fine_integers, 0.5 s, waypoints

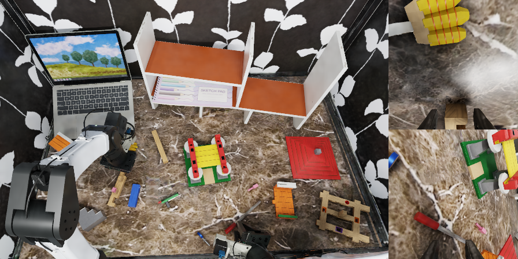R 101 -97 78, 70 26 -67, 72 -28 64, 31. L 323 270 22, 2 0 -100, -27 -96 0, 41. Camera 22 40 818, 49 -2 -87, -3 -100 1
10084,-9715,7772,20327,16921,11205,3086,32333,27011,2217,31126,-4209,274,4086

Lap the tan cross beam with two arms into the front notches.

10102,-9742,7785,20333,16898,11218,3102,32007,27056,1483,31130,-4143,-38,3956
